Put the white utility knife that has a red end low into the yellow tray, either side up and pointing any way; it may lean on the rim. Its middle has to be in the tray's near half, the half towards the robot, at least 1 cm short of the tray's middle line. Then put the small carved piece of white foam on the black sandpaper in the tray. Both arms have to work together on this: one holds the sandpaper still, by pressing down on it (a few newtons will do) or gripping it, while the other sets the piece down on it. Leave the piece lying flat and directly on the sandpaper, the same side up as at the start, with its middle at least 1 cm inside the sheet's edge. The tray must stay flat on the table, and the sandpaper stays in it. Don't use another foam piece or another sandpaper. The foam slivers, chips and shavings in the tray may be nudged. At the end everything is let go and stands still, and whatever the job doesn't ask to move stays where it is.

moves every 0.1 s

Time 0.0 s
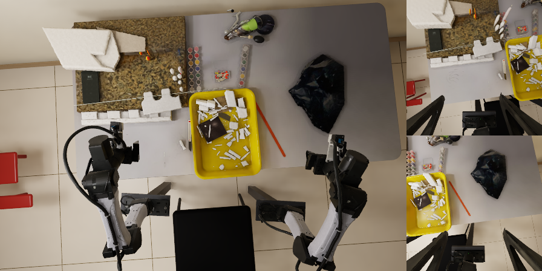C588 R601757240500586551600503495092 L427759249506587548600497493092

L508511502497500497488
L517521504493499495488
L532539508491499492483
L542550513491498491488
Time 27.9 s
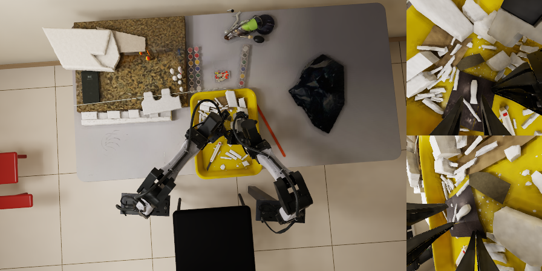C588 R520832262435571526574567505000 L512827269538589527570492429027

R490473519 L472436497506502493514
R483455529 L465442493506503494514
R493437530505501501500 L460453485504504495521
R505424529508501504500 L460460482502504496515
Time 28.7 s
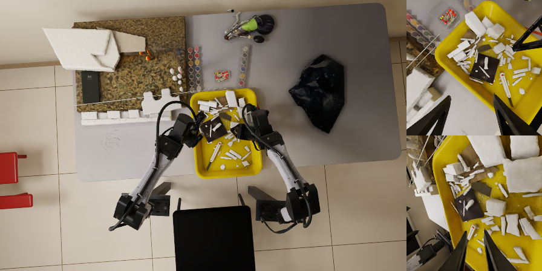C588 R532812264442579518580560494030 L489802265540586531571492430070

R533419507514496507525 L502491494502505497500
R527428507514496507517 L501493495502504497500
R513443507513496507508 L501493495502504497500
R504454507513496506500 L501492495502503497500
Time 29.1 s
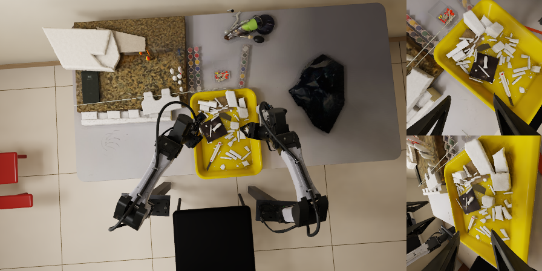C588 R540801264440578520579561497050 L489802264540586530570492429070

R499461506511497505500 L502490496502503497500
R499463506510498505500 L502490496502503497500
R499463507510499505500 L502490497502503497500
R499462507510499505500 L502490497502503497500
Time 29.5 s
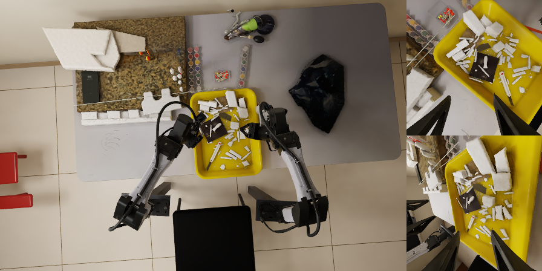C588 R540801264440578519579561498050 L489802264540586530570492429070

R499462507510499505500 L502490497502503496500
R499463507510499505500 L502490497503503496500
R499463507510499505500 L502490497502503497500
R499463507510499505500 L502490497502503497500
R499463507510499505500 L502489498503503497500
R499463507510499505500 L502489498503503497500
R499463507510499505500 L502489498503503497500
R500468506509499505500 L502489498503503497500
R500480503506499503500 L502489498503503496500
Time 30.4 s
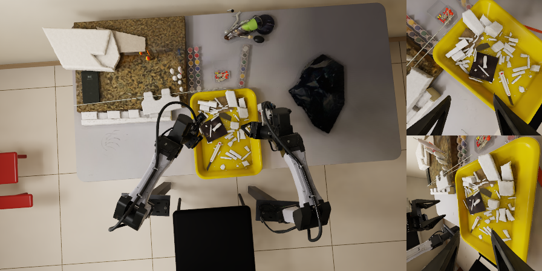C588 R540793265437574524577564503050 L489802264541586530569492428070

R500493501 L502490498502502497500
L501493498502501497500
L501496499
L501496499
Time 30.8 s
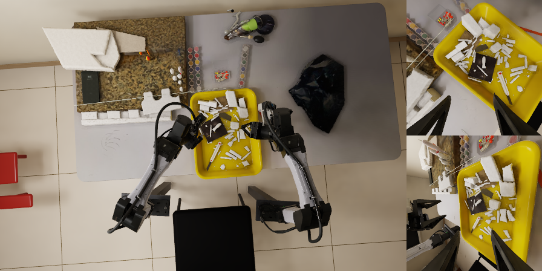C588 R540792265436573525576565504050 L489801263542585530568492428070

L501496500
L501496500
L501496500
L501496500
L500497499
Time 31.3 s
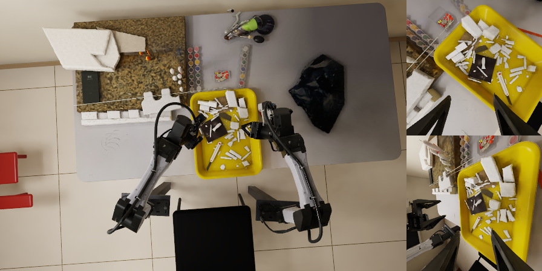C588 R540791266436573525576565505050 L489800263543585531568492427070

hold
hold
hold
hold
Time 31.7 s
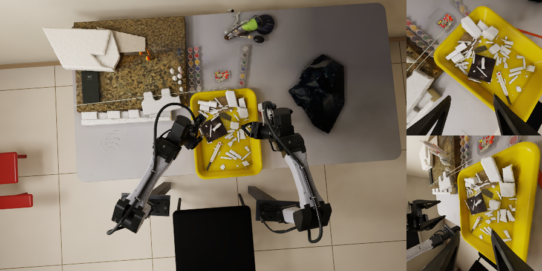C588 R540791266436573525576565505050 L489800263544584531568491427070

hold
hold
hold
hold
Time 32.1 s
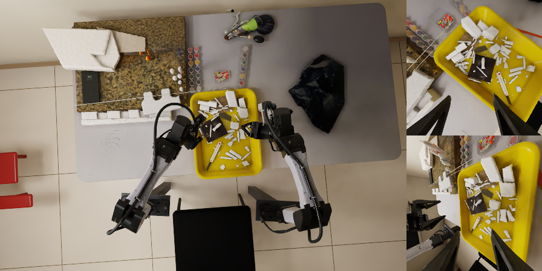C588 R540791266436573525576565505050 L489800263544584531568491427070

hold
hold
hold
hold
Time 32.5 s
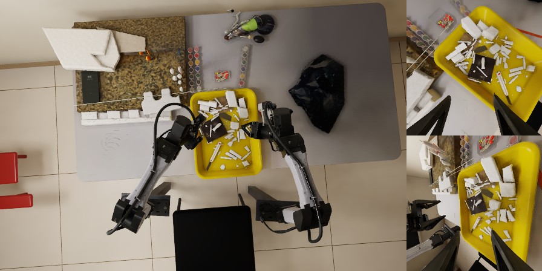C588 R540791266436573525576565505050 L489800263544584531568491427070

hold
hold
hold
hold
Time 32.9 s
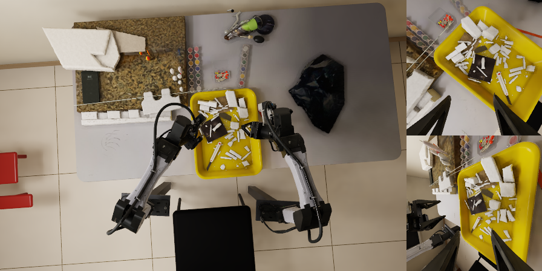C588 R540791266436573525576565505050 L489800263544584531568491427070

done
